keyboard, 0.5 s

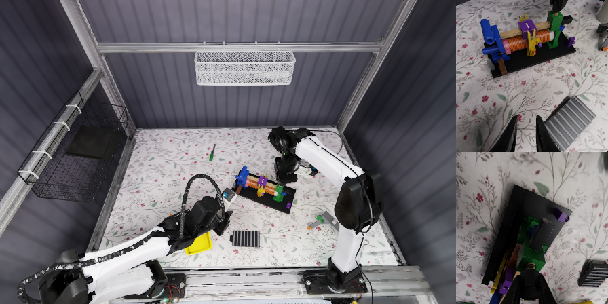R 210 740 454, 0 100 -1, 1 -1 -100, 21. L -1 738 330, 55 61 57, 71 1 -70, 21. Camera 872, 0 78 63, 100 0 0

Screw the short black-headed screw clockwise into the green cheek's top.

R> r1 z11
